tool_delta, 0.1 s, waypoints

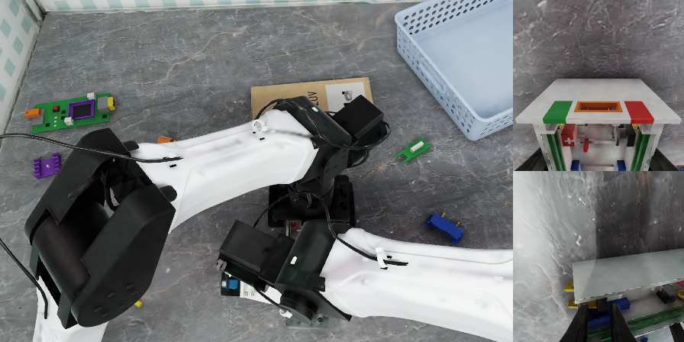R 19 678 178, 5 97 25, 3 -25 97, 21. L 20 681 278, 0 100 2, 100 0 -5, 72. Camera 713, -8 88 47, 100 9 0

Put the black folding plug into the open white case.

R502504478498503501501 L498501502499498502490
